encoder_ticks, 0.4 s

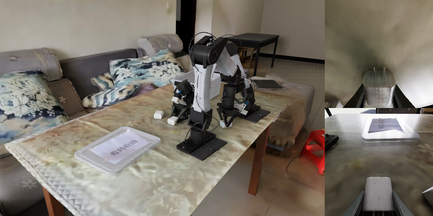R joints 45 117 41 40 -45 -28, 205 148 16, -10 90 -43, 99 12 1, 41. L joints -91 88 45 -48 0 31, -2 2 19, 0 1 -100, -85 53 0, 41. Camera -533 988 553, 64 -66 -39, -71 -70 0
2565,3379,2515,2498,1540,1733,41,1017,3045,2562,1503,2046,2405,41

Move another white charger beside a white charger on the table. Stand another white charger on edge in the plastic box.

2565,3258,2532,2366,1546,1739,30,1018,2995,2641,1394,2049,2406,31
